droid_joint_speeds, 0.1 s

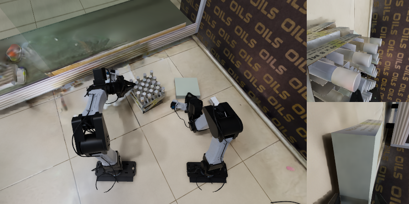R joints 14 107 25 58 13 -86, 408 -168 38, 92 0 -40, 40 1 92, 43. L joints 10 92 63 -23 58 -43, 393 151 185, 46 -78 -41, 22 -35 91, 0. Camera -112 46 927, 48 0 -88, 1 -100 1

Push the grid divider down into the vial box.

[0.06, -0.80, -0.24, -0.76, 0.04, 0.08, 0.54, 0.01, 0.07, -0.13, 0.22, 0.00, 0.00, 1.00]
